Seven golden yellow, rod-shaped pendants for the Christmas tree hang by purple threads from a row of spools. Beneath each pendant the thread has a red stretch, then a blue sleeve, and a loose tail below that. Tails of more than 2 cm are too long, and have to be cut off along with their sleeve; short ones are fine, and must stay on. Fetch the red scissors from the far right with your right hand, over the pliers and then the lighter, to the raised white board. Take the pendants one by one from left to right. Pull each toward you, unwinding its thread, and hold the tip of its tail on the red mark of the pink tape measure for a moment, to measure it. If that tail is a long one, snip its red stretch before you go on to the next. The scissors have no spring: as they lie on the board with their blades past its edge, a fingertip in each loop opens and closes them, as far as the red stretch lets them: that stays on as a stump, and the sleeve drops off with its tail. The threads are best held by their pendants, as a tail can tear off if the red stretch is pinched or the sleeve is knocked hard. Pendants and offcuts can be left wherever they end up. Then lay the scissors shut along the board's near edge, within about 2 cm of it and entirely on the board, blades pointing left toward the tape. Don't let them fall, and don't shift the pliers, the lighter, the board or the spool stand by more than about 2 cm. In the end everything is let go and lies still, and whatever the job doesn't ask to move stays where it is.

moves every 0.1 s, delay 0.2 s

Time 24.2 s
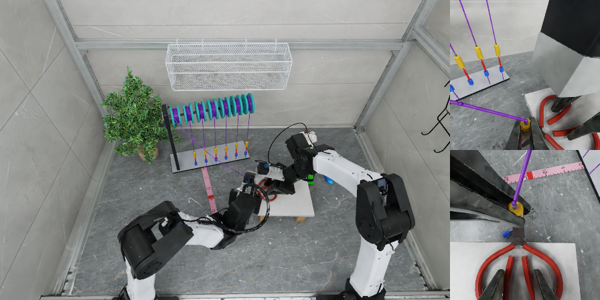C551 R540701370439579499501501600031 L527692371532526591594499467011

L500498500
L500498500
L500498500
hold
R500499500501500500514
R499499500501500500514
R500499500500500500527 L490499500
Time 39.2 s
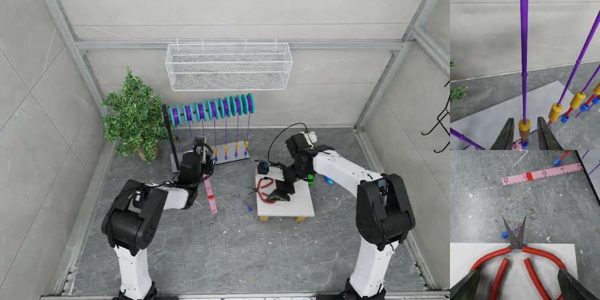C551 R539701370439579500501501600083 L486691407521527594598499479028

hold
hold
L500500500501500500486
L500500500501500500486
L500500500501500500491
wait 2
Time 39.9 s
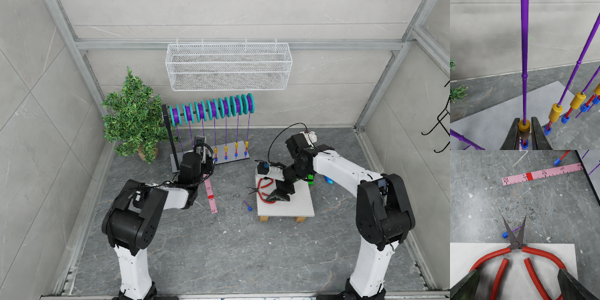C551 R539701370439579500501501600083 L486691407521527594598499479015

hold
L500499500500500500494
L500500499500500500494
hold
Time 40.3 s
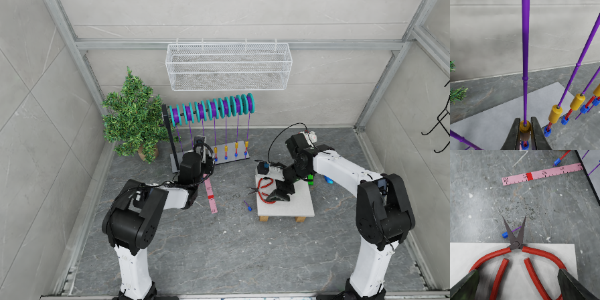C551 R539701370439579500501501600083 L486691407521526594598498479014

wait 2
L501502490500501500500
L503503481500502500500
L504505467499504500500
L507501457500505500500
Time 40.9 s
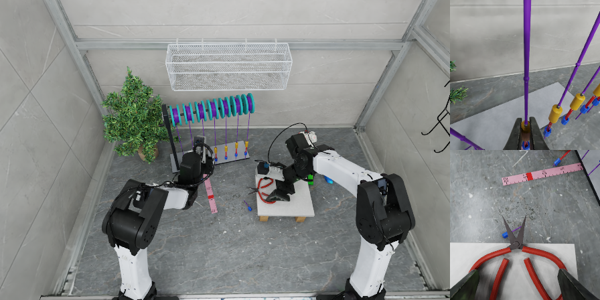C551 R539701370439579500501501600083 L485692407521525594598498479011

L509494458502506500500
L509491459503506499500
L508492462503506499500
L506494464502505499500
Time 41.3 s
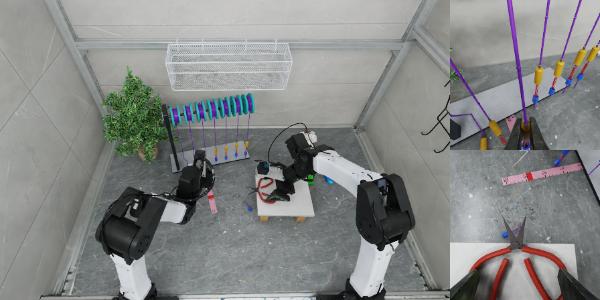C551 R539701370439579500501501600083 L487696394525528593597499474011

L506494473502504499500
L505496478502503499500
L504498481502503499500
L503499481
